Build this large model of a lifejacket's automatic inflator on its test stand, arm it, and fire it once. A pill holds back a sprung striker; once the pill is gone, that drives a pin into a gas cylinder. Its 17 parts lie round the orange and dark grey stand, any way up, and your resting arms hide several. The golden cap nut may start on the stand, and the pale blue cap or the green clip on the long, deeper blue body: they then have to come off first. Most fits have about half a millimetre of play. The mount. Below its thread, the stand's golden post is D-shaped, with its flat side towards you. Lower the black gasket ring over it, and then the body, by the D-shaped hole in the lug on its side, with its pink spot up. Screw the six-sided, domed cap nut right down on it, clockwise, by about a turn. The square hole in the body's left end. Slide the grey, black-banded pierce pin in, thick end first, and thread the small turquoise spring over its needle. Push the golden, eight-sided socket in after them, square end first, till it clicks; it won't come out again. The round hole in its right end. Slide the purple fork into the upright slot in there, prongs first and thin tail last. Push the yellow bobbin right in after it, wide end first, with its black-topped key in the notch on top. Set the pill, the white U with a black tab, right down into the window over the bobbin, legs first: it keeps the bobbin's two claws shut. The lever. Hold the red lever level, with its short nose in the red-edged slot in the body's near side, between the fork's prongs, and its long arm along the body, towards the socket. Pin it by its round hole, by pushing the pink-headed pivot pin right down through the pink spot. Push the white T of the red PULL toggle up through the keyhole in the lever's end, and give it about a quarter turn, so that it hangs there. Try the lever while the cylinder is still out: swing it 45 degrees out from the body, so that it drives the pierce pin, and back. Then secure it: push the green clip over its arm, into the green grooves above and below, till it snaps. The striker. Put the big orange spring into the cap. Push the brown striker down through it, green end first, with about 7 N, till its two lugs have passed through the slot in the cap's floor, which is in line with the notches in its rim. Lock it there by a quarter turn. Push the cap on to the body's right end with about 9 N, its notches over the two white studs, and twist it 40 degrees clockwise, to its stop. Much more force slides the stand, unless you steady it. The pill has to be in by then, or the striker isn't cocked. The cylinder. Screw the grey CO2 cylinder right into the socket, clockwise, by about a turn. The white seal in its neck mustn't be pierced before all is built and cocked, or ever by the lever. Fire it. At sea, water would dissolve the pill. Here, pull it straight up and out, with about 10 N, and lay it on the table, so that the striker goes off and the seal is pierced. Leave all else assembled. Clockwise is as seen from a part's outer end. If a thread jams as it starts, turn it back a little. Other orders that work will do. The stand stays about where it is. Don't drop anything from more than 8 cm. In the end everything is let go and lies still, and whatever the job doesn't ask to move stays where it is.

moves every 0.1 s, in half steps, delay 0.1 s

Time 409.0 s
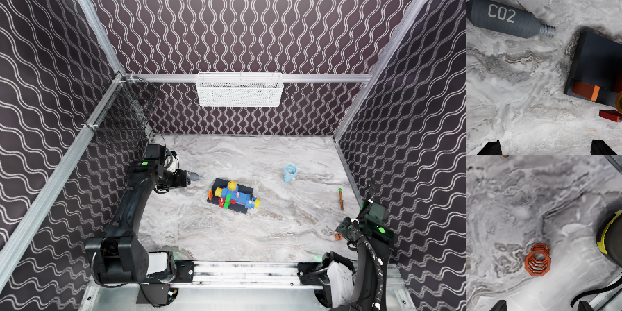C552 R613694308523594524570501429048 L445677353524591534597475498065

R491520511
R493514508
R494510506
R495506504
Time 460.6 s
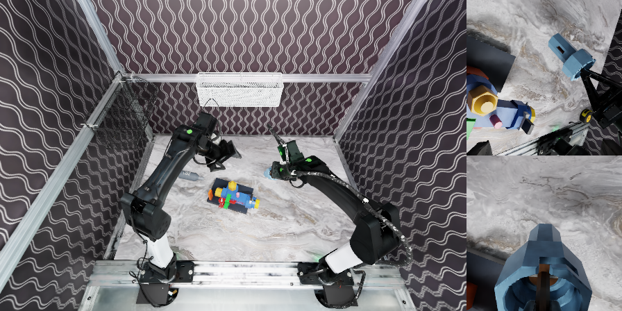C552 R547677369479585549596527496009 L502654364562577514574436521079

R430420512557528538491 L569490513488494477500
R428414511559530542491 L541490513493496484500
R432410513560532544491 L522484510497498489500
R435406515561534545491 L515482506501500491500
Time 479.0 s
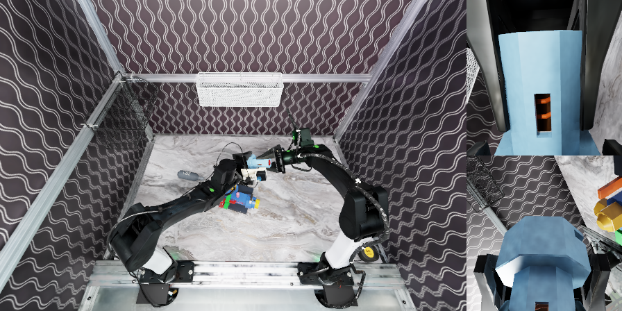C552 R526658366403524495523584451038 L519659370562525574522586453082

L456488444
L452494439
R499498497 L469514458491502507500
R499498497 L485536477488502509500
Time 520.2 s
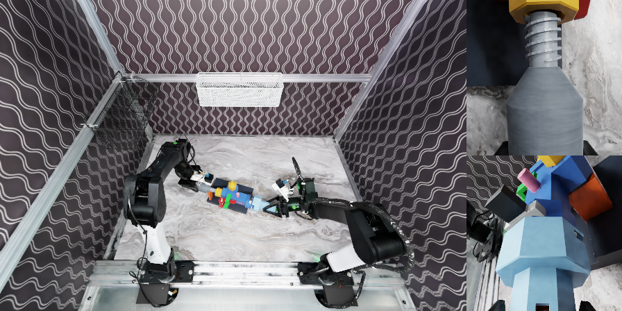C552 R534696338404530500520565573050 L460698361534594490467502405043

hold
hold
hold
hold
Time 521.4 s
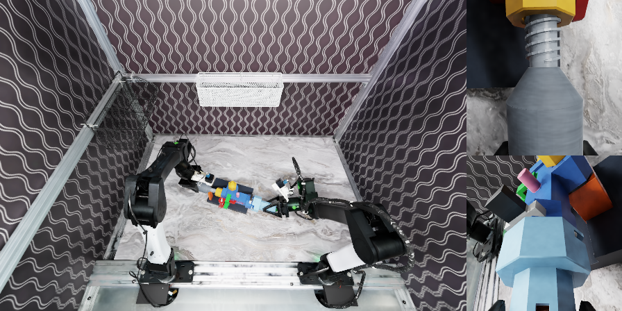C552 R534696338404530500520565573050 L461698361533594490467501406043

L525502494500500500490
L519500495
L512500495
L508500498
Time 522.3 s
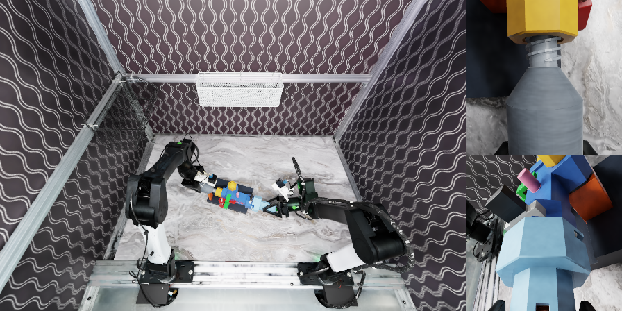C552 R534696338404530500520565573050 L464698360532594489467500406043

hold
hold
hold
hold
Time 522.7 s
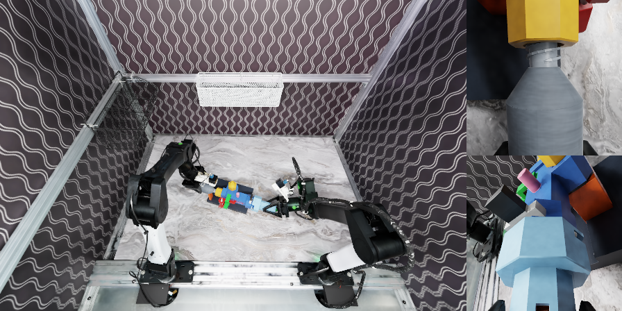C552 R534696338404530500520565573050 L464698360532594489467500406043

L505498499517500491490
L511496497531500483490
L511496502542502480490
L508496507544502480490
L509496508544504480490
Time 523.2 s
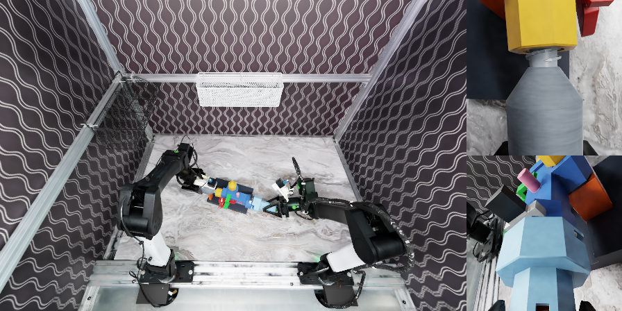C552 R534696338404530500520565573050 L465698359539592507470520407043

L509494508546506481490
L509494508548508482490
L509494508548508482490
L509494508549508480490
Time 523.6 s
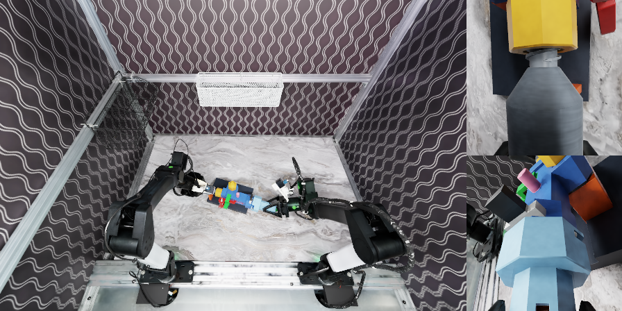C552 R534696338404530500520565573050 L465698360546584530473545415043

L509494508549508480490
L509492508548508482490
L510492506548508482490
L510492506548508482490
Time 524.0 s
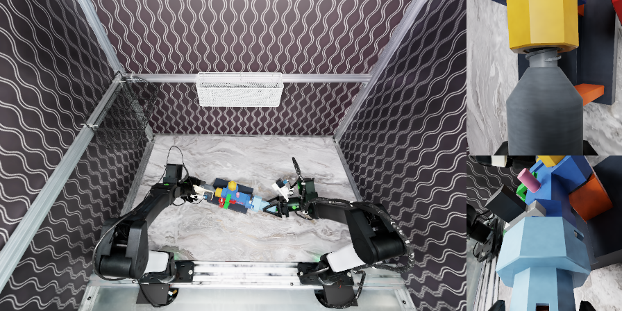C552 R534696338404530500520565573050 L465697360552570550477567430043

L510494503548508482490
L511494502548510482490
L511494502550510483490
L510494499550508483490
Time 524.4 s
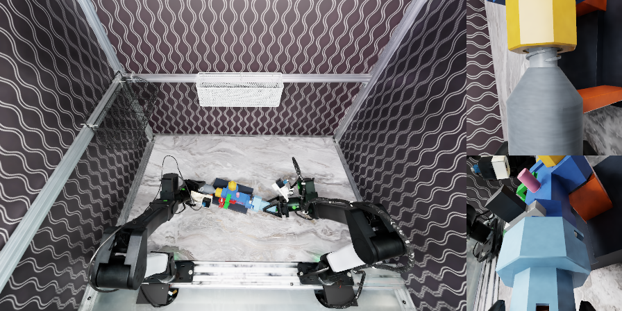C552 R534696338404530500520565573050 L466696361556553563482583447043

L510494499550508483490
L510494499535510488490
L508494498520508493490
L506498497508508498490
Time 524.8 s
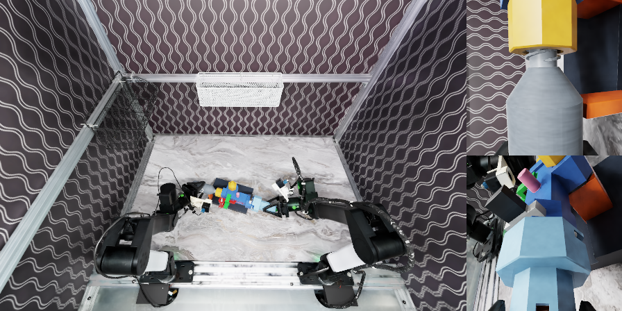C552 R534696338404530500520565573050 L466696361560533573489593466043

L506498497505506499490
L506498497505506499490
L506500497505506499490
L506500497503506499490
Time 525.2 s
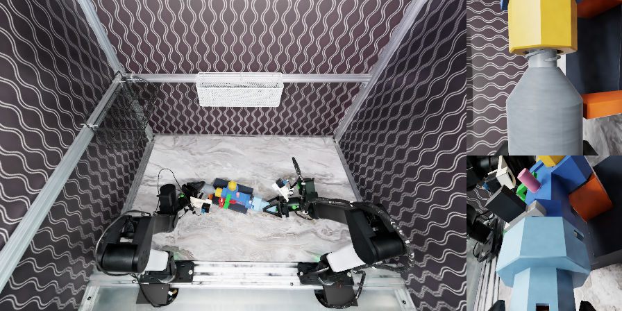C552 R534696338404530500520565573050 L466696361560532573489594468043

L505500496503506499490
L505500496
L505500496
L505500496
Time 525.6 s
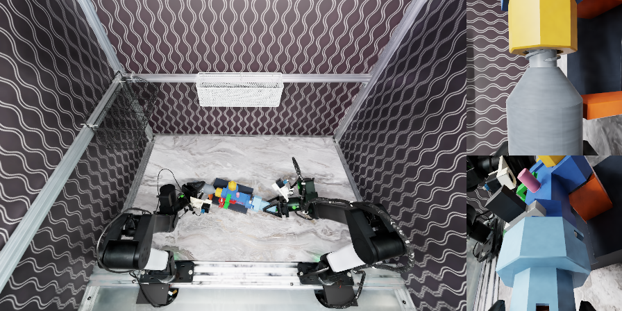C552 R534696338404530500520565573050 L466696361561531573489594469043

L505500496
L505500496
L505500496498504499520
L505500496498504499520
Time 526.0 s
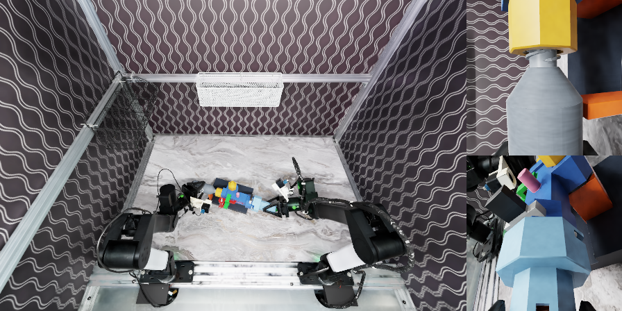C552 R534696338404530500520565573050 L466696361562531572489595469044

L505502496490504501519
L494500510486492508500
L487496518481488512500
L485490526477486515500
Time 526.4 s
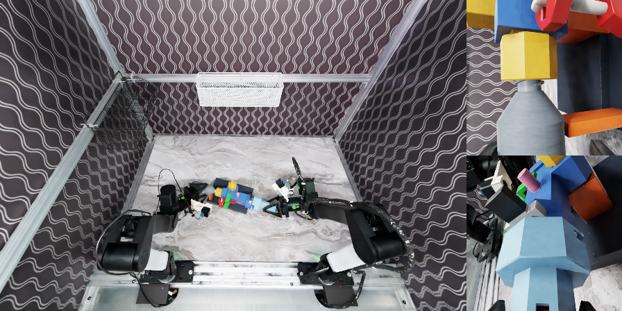C552 R534696338404530500520565573050 L469697357568534565487593465062

L480498526472484516500
L478506522468482518500
L476512516465482521500
L474510517464480523500
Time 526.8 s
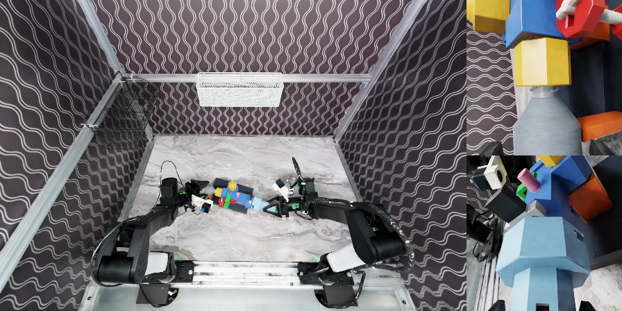C552 R534696338404530500520565573050 L471695358568544559483588455062

L472508516462482524500
L471508513461482526500
L471512511456482528500
L471520506452482530500
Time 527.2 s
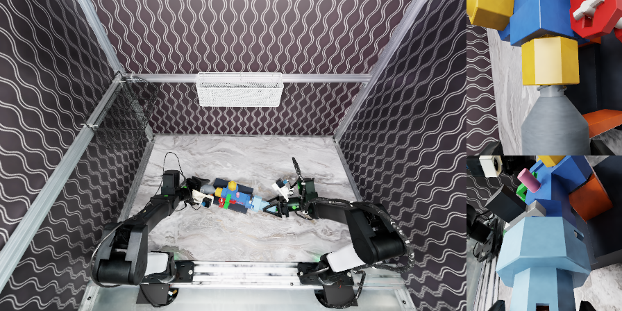C552 R534696338404530500520565573050 L471694359565557549478577440062

L470524503449484532500
L469524498447486534500
L468522495445486535500
L468522491444486537500
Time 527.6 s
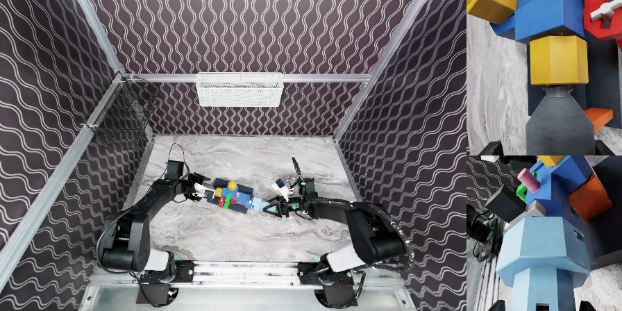C552 R534696338404530500520565573050 L471695361560572534473559424062

L467520485441488537500
L466518482440490539500
L464516481440490539500
L465514477439492541500
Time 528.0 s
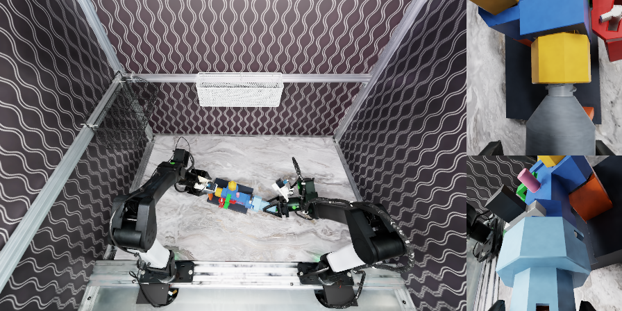C552 R534696338404530500520565573050 L471696361554582516470538412062

L464512474439494541500
L463508472439494541500
L463506469439494541500
L463502469439496541500
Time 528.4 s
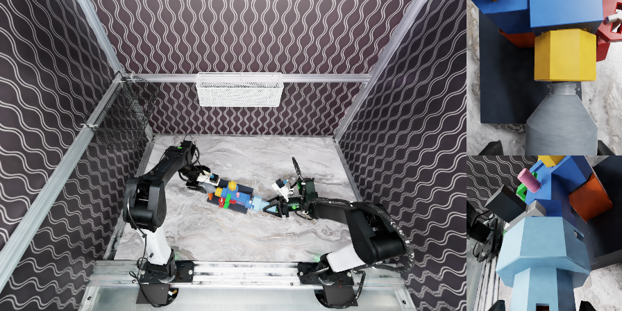C552 R534696338404530500520565573050 L471697362545589491467507406063

L463498469439498541500
L464494467439500541500
L463492469455500536500
L464490470471500529500
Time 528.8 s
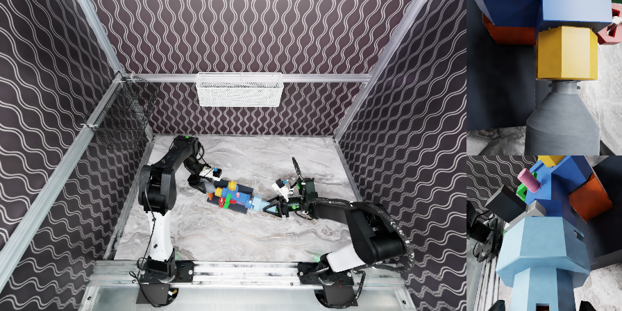C552 R534696338404530500520565573050 L471699361537587467467479408063

L465488473483500525500
L466490475486502524500
L467490478489502523500
L467492478489502523500
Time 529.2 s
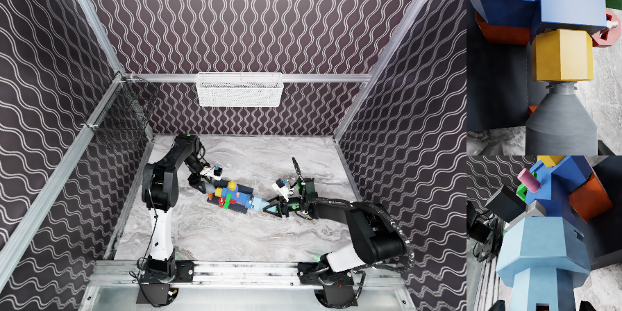C552 R534696338404530500520565573050 L470698360536586465468476408063

L468498479490504522500
L472500481492504518500
L480502486495504513500
L485502489495502509500
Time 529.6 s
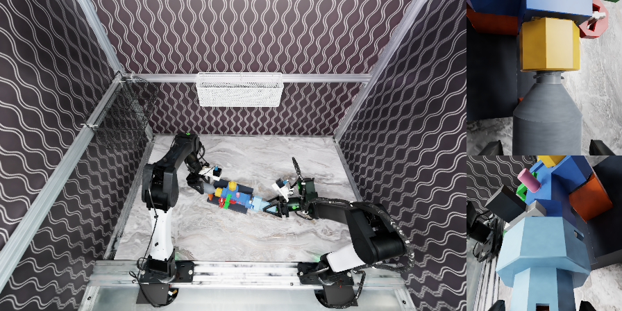C552 R534696338404530500520565573050 L467697359530588463470472409063

L492502493497502505500
L497500494
L499498495
L501498494
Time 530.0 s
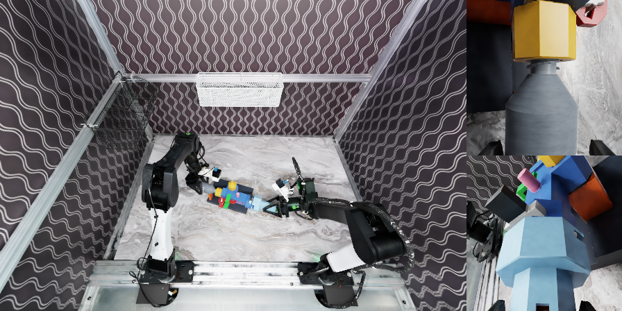C552 R534696338404530500520565573050 L466697358527588462470471409063

L501498494
L501498494
L501498494
L501498494
L501498494
L501498494
L501498494
L501498494
L501498494
L501498494
L500498496
L501498498498502499489
L500500500499504497489
L500500500498504499460
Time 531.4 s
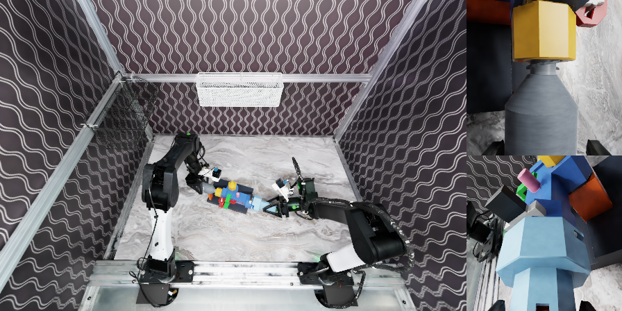C552 R534696338404530500520565573050 L466698358527588462469471409056

L500498500501504498460
L500496500501504498460
L500496500501504498460
L500496500501504498460
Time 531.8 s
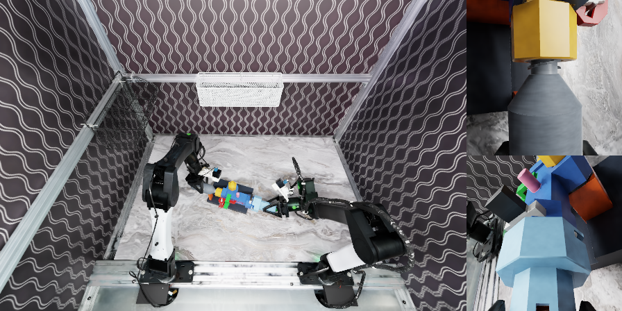C552 R534696338404530500520565573050 L466698358527588461469470410043

L502496501516502493490
L502496504530500488490
L503498506547500483490
L504498509557502482490
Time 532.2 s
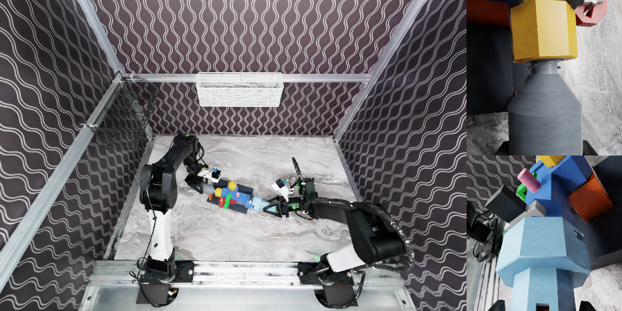C552 R534696338404530500520565573050 L466698358531590470470479407043

L505498515561506480490
L505496515561508480490
L505496515561510480490
L507496516562510481490
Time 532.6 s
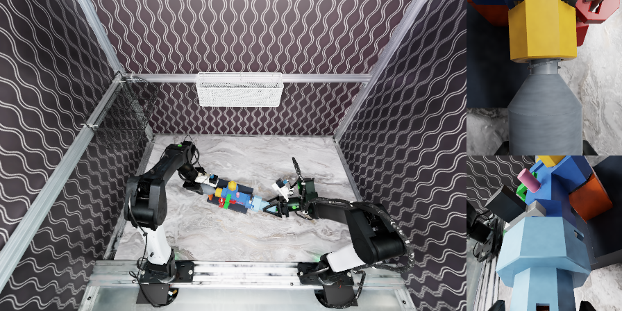C552 R534696338404530500520565573050 L466698358539592495471506404043

L507494516565512480490
L507494516565512480490
L507492516564512482490
L507492516564512482490
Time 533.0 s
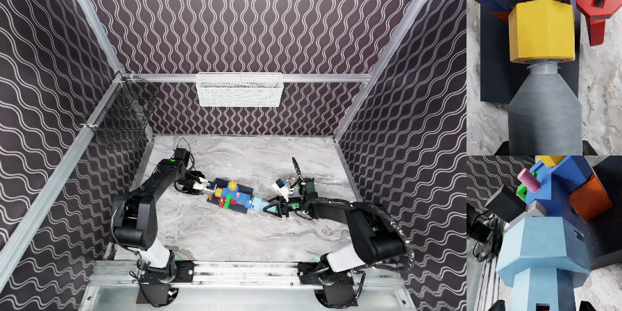C552 R534696338404530500520565573050 L466698359546587519474534410043

L508492514564512482490
L508490514566512483490
L509490512566512483490
L507490511566512483490
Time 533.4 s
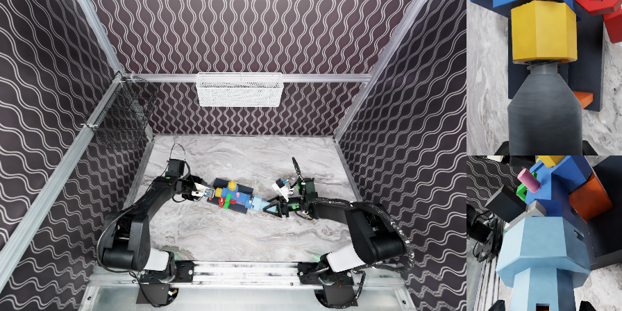C552 R534696338404530500520565573050 L467697359553574541477559423043

L508490510566512483490
L508488510566510483490
L507488509567508484490
L506488506566508483490
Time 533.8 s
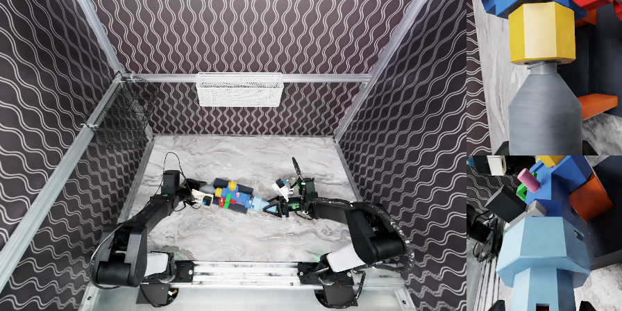C552 R534696338404530500520565573050 L467696360559558556481578440043

L504488505566506483490
L502488504565504485490
L502486501565502485490
L500480500567498484490
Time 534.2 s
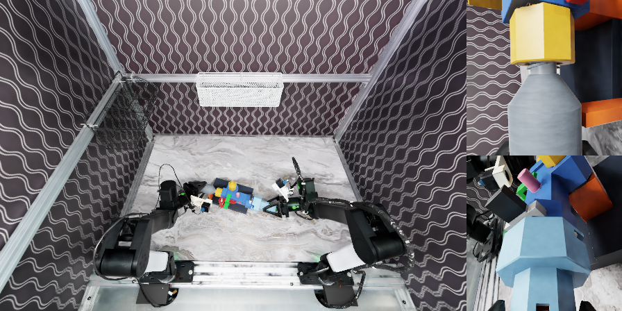C552 R534696338404530500520565573050 L468696361566531569488594469043

L497480498548496489490
L496482495532494493490
L495492492513494498490
L495492492507494500490
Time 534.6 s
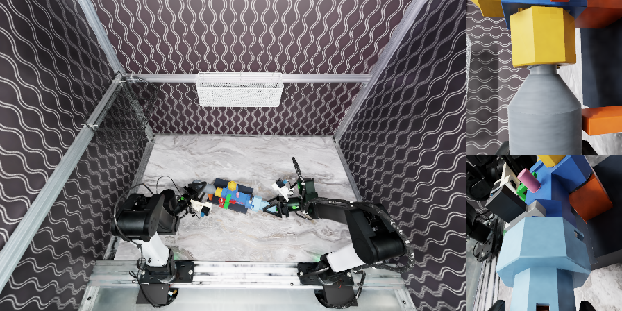C552 R534696338404530500520565573050 L468695361568516572493599485043

L494494494507494500490
L494494494507494500490
L494494494505494499490
L495496492504494500490
L495496492504494500520
L494496494505494499520
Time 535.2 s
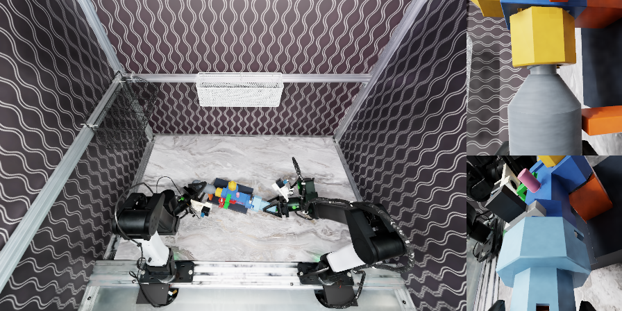C552 R534696338404530500520565573050 L468695361568516572493599485044

L491492495502492501519
L491478499502492504500
L493478500497492505500
L495478501496494507500
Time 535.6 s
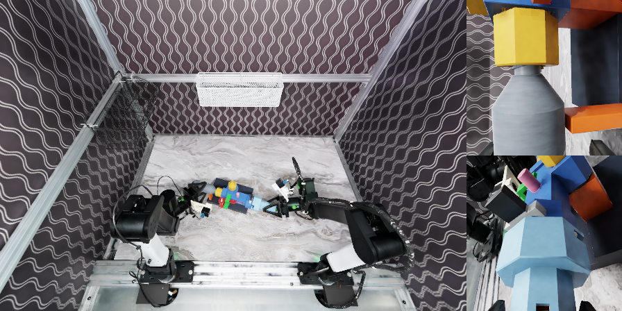C552 R534696338404530500520565573050 L468698360566522572492597478063

L497478505494496506500
L498480508494496506500
L498480508493496508500
L498480508491498507500
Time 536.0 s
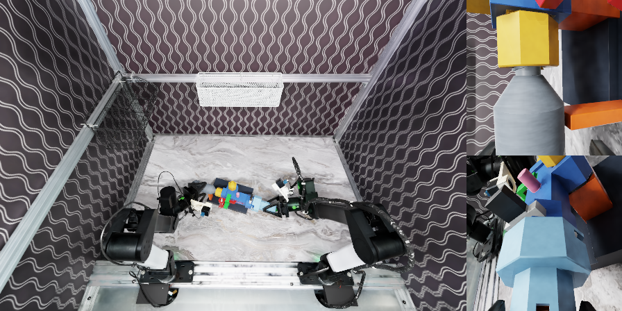C552 R534696338404530500520565573050 L468697359565531570489594469063

L498482508489498507500
L499482509489498507500
L498482508488496509500
L498484508485496510500
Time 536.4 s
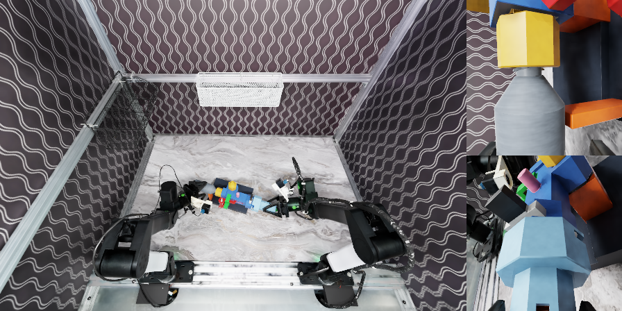C552 R534696338404530500520565573050 L468697359563542565484589457063

L498484508483498509500
L498486508482498510500
L498486508480498511500
L496488507479496513500
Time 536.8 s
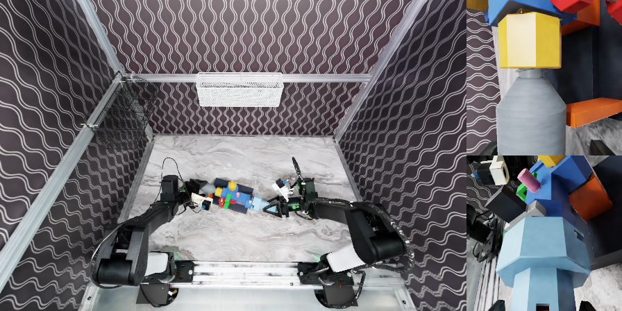C552 R534696338404530500520565573050 L468697359561555557480581444063

L496490507476496514500
L495490509476496514500
L497492510473498514500
L497494510470498515500
